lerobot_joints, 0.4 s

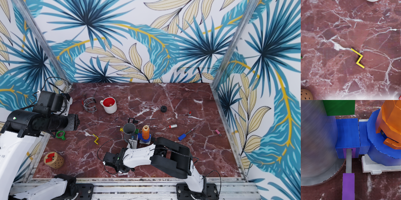R joints 75 118 70 -39 48 86, 213 12 32, 71 -16 -69, -21 -98 0, 10. L joints -13 62 82 -79 -7 -12, 232 271 289, 49 0 -87, 1 -100 0, 52. Camera -109 -65 883, 62 -1 -78, 0 -100 1
{"right_j1.pos": 74.9, "right_j2.pos": 117.8, "right_j3.pos": 69.6, "right_j4.pos": -39.1, "right_j5.pos": 47.6, "right_j6.pos": 86.3, "right_grip.pos": 10, "left_j1.pos": -12.8, "left_j2.pos": 62.4, "left_j3.pos": 81.6, "left_j4.pos": -79.5, "left_j5.pos": -6.8, "left_j6.pos": -12.0, "left_grip.pos": 55}

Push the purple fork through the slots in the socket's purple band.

{"right_j1.pos": 75.4, "right_j2.pos": 116.8, "right_j3.pos": 67.5, "right_j4.pos": -36.1, "right_j5.pos": 47.6, "right_j6.pos": 86.2, "right_grip.pos": 0, "left_j1.pos": -12.8, "left_j2.pos": 62.4, "left_j3.pos": 81.6, "left_j4.pos": -79.5, "left_j5.pos": -6.8, "left_j6.pos": -12.0, "left_grip.pos": 55}
